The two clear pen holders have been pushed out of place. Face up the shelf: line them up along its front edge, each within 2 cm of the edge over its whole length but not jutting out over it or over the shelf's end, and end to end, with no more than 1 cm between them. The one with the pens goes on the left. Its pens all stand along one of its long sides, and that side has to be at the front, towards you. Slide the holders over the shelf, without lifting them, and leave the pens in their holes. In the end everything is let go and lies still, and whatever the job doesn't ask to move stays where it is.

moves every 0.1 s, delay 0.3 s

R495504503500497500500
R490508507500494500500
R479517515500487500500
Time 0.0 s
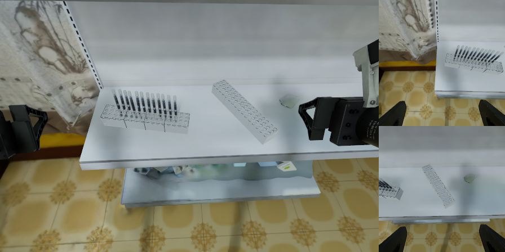C554 R565568310495557582600502505092 L427569301493558581600501508092

R469522521501482500500
R456531527501475500500
R448536531500471500500
R443539532500468500500
R441540532500467501500
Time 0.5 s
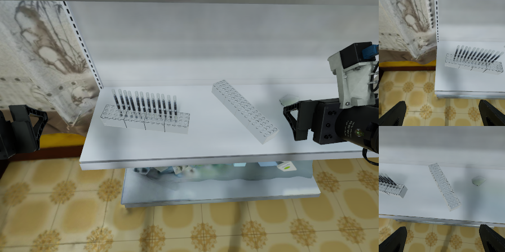C554 R559574316486557581599501517092 L427569301493558581600501508092

R440539531500467501500
R440539530501466501500
R440539530501465501500
R441535530503464501500
R441527533506463502500
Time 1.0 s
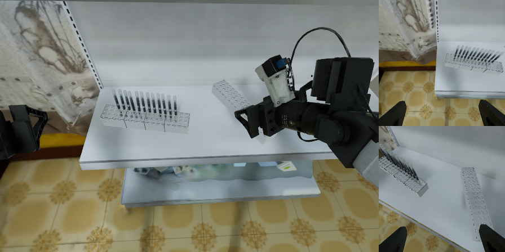C554 R535595333453558566582502557092 L427569301493558581600501508092

R442522535508462503500
R447520531508463503500
R453521526508464503500
R462516521509467504500
R468512518510470505500
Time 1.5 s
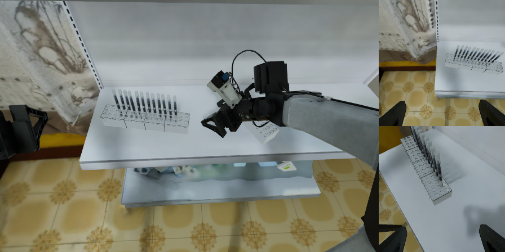C554 R515616345430561536550507586092 L427569301493558581600501508092

R476505513510476505500
R480500510510481505500
R485494507508487505500
R489491506507492505500
R492491505505495505500
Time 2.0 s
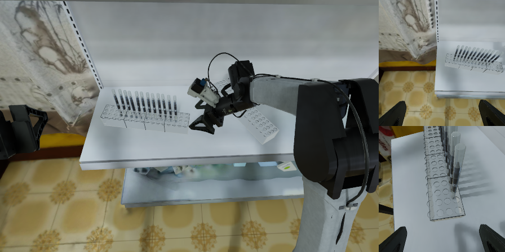C554 R506626351421560513522507597092 L427569301493558581600501508092

R493491504504496504500
R493492504503497504500
R493492505503498504500
R494494503502498503500
R496497502
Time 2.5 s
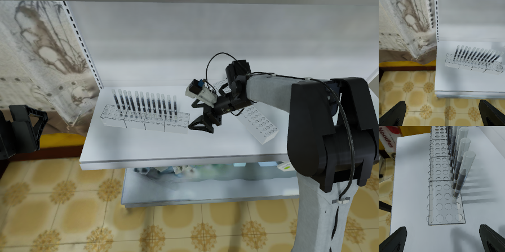C554 R504626351420558510515503599092 L427569301493558581600501508092

R498498501
hold
hold
hold
R496508501
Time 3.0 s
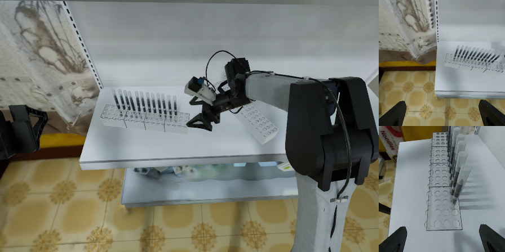C554 R503624352418556510513501599092 L427569301493558581600501508092

R493515502
R489524501
R488531499497501499500
R490532496495502499500
R492533494493503498500
R498526493493503498500
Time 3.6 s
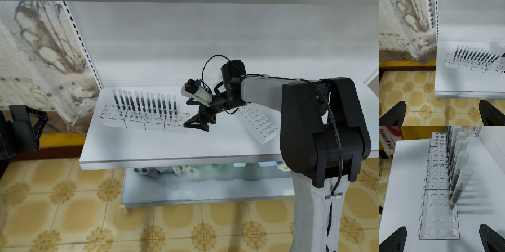C554 R499627354417554511511496599092 L427569301493558581600501508092

R502519493493503498500
R504513493494503498500
R504511494495503498500
R504511494495503498500
R504511494495503497500
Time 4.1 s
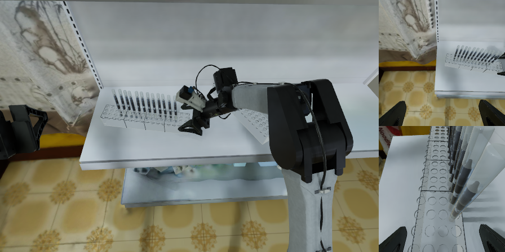C554 R496633355416553510510497599092 L427569301493558581600501508092

R504509496497503498500
R503505498498502498500
R502502499
hold
R500498500
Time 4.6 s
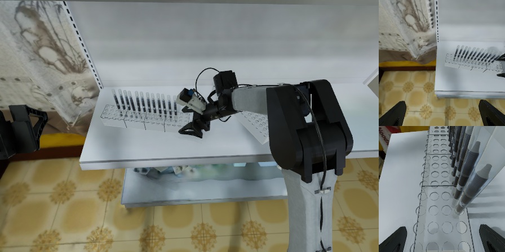C554 R496636353417555510512500599092 L427569301493558581600501508092

R500497500
R500497500
R500497500
R500497501
R500497501
R500497501
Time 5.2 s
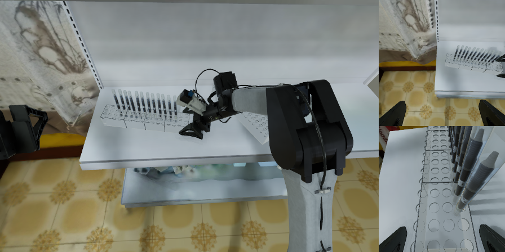C554 R497637353418556510513502599092 L427569301493558581600501508092

R500497501
R500497501
R500497501
R500497501
R500497501
R500497501
R499497501
R499497501
R500497501501500501495
R500497501501500501495
R500497501501500500492
R499498500501499500492
R499497501501500501492
R500497501501500501492
R500498501501500500492
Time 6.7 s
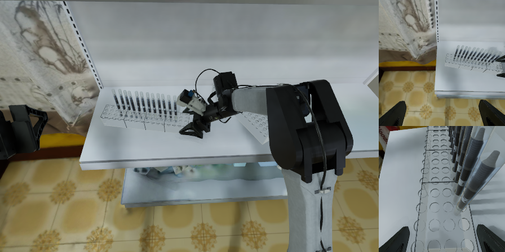C554 R497637353418556510513502599082 L427569301493558581600501508092

R499498500501500500492
R500498500501500500492
R500499500500500500492
R500500500500500500492
R500501499500500500492
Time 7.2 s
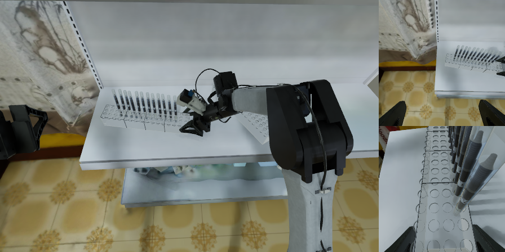C554 R497636353418556510513501599070 L427569301493558581600501508092

R500501499500500500495
R500501499500500500495
R500500498500502500506
R501500496500504500500
R501500491499509500500
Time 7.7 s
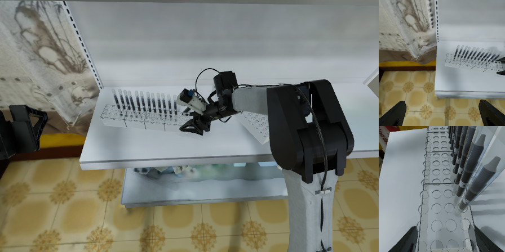C554 R497636353418556510513501599065 L427569301493558581600501508092

R501500488497513500500
R500500484495519500500
R500501483494523500500
R499501482492526500500
R499502484492528500500
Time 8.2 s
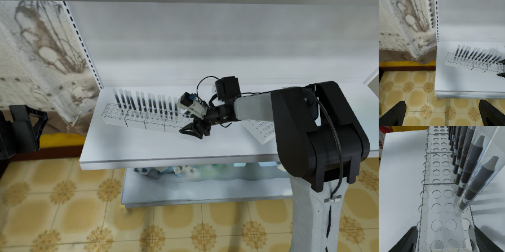C554 R497636349418554522523496597065 L427569301493558581600501508092

R499501488493530500500
R500502490493531500500
R500502493494533500500
R500502495495534500500
R500502497496534500500
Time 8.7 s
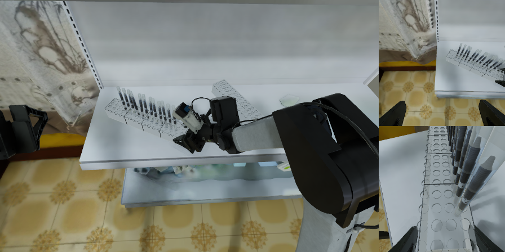C554 R494636340425554539546499589065 L427569301493558581600501508092

R502502500497535500500
R503502501497536500500
R503501502498537500500
R502501503499538500500
R502501503499538500500
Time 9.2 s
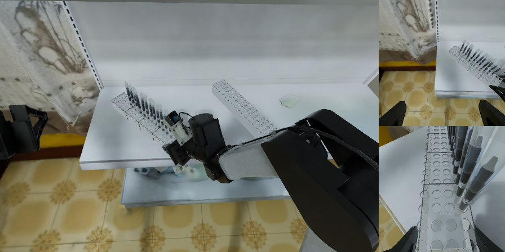C554 R487636332442556559572502569065 L427569301493558581600501508092

R502501505500537501500
R500500507500537501500
R500501510501535501500
R501501513503533501500
R504502513504529500500
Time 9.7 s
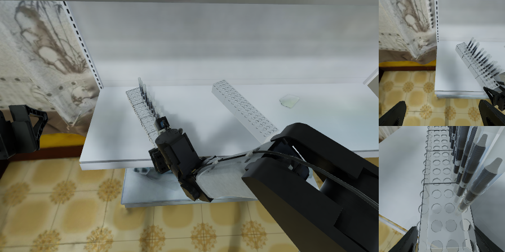C554 R481636327465559573591503541065 L427569301493558581600501508092

R504501512504526500500
R504501512504521500500
R504501511505518500500
R505501510505514499500
R505501509504511499500
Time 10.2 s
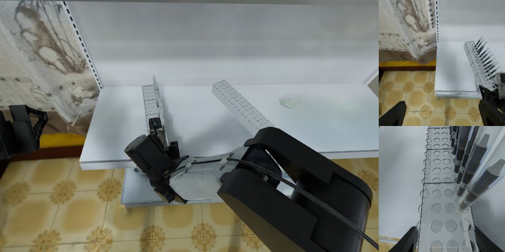C554 R478636328484561578598503518065 L427569301493558581600501508092

R505501509504508498500
R504501509504507498500
R504502509504507498500
R504502509504507498500
R505501507503506498500
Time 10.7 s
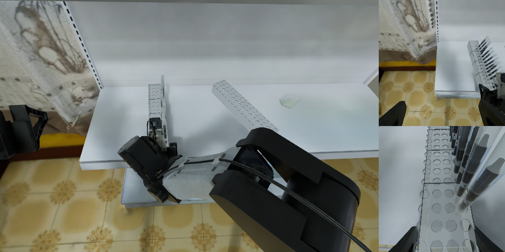C554 R478636328489560579599504511065 L427569301493558581600501508092

R504501504502504498500
R503501502501502498500
R502501501
hold
hold
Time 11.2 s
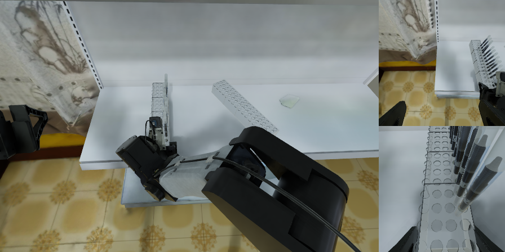C554 R478636330494557582600503505065 L427569301493558581600501508092

hold
hold
R500501500500500500527
R500501500500500500527
R500502499499499500515
R499503498
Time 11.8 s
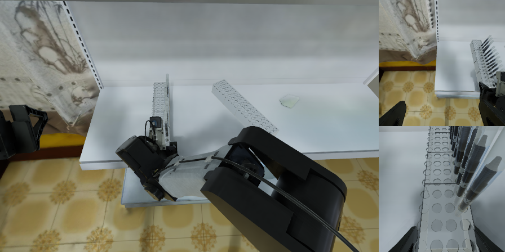C554 R479636331495557582600502504071 L427569301493558581600501508092

R499503498
R498503498
R498498495
R498493493
R498478486
R497462481
R500449480503500505500
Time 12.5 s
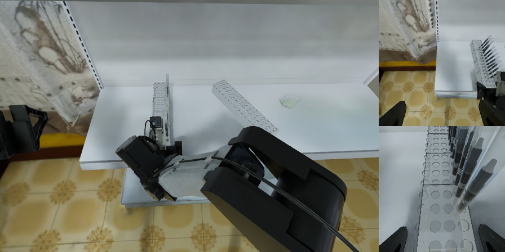C554 R480636330497558582600500504091 L427569301493558581600501508092

R506447482504501507500
R524456488502501505500
R539467491500500502500
R552477499496497499500 L505505502
R561483508493495497500 L509510504
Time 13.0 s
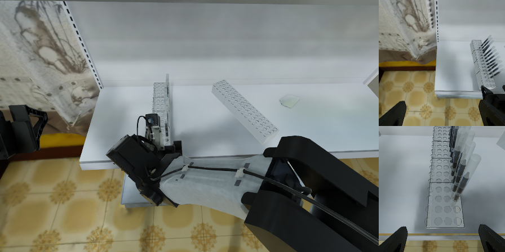C554 R481622323494558581600501506091 L427569301493558581600501508092

R563490514490491496500 L519521508
R559495514489487495500 L526528510
R555501515487483495500 L535538512498497500500
R552505514485481495500 L538544515497495500500
R549506516484479495500 L539549516497493500500
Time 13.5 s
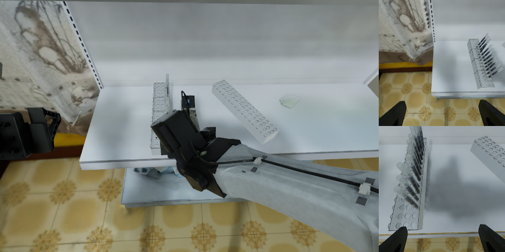C554 R503614328496563577600501505091 L433573303496558582600502504092

R543499521486477497500 L538551518497491500500
R539495529488476498500 L538553518497490500500
R539502529486476498500 L537552518498490501500
R540506529486476498500 L536553518498490501500
R540506532487477498500 L535553517498491501500
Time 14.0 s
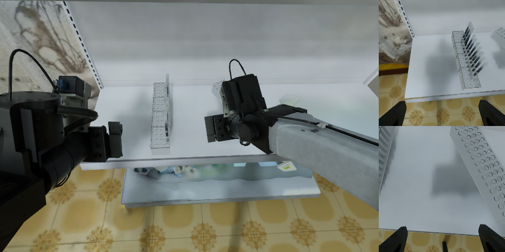C554 R533617338493582557598495518091 L457593313501559580600502498092

R538506532489478498500 L529550515498492501500
R536507533491479498500 L524547513498493501500
R529508528494482499500 L517539510499494501500
R524509526495484500500 L514535508499496502500
R514509518496487500500 L508526505499497502500
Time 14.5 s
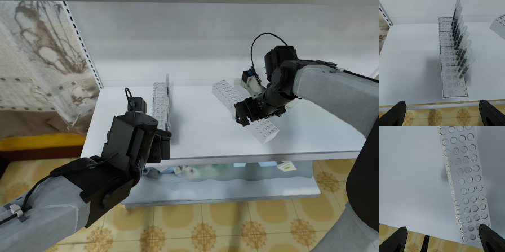C554 R554622351489594532593498538091 L475614321497561579600502502092

R507509514497489500500 L504521503499497502500
R501505507499493501500 L501511502
R499501504500495502500 L500505500
R499499502501497502500 L499502500
R499498502501498502500
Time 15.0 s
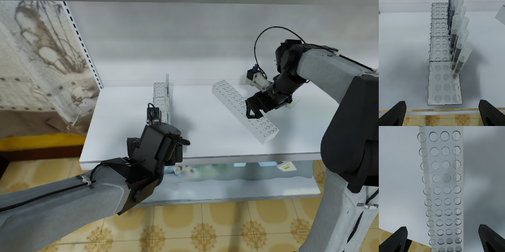C554 R561626358488597523587499550091 L480624324495563578600503504092

hold
hold
L500502499
hold
hold
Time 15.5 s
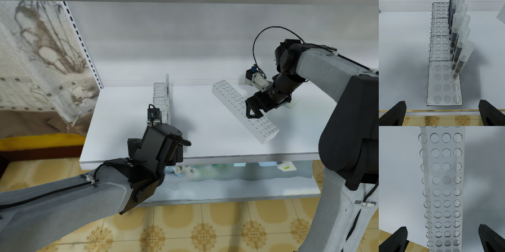C554 R561626358487596523586499551091 L480624324494562578600503505092

hold
hold
hold
hold
R500506500 L500506502
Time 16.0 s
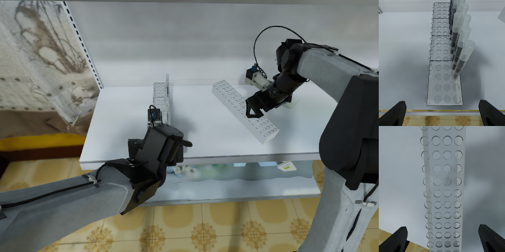C554 R561626358485596524585500552091 L480625324493562578600504506092

R499513501 L500511504
R498522502 L499519507
R497531499 L498524508
R496535495496500501500 L498524508
R495535493495500501500 L497522507
R495527494496500500500 L496516507
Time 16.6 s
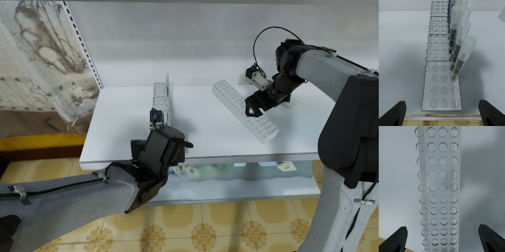C554 R561628361486595527585498552091 L481628326494561579600503506092

R495521493497500500500 L496513506
R495516493 L496508505
R496514493 L497506503
R496513493 L497503503
R496512492497500500500 L498502502
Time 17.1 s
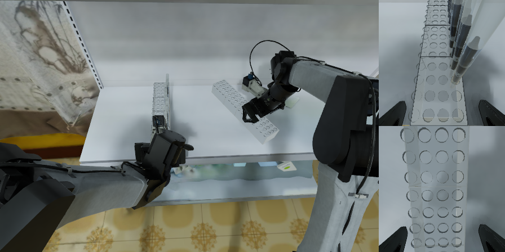C554 R561636362485596526585499552091 L481636328493561579600503507092

R496511492 L497502502
R496510492 L497501502
R496510492 L497501502
R497507494 L498501501
R497504497
